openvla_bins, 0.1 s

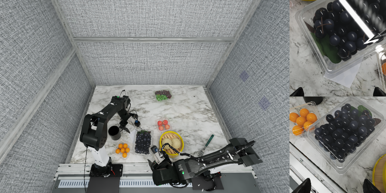R 51 356 700, -48 -3 88, 79 -45 42, 67. L -83 214 835, 41 77 50, -57 64 -52, 87. Camera 889, 0 -63 -77

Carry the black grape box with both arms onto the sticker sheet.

128 128 128 128 129 128 192 128 128 128 128 128 128 245
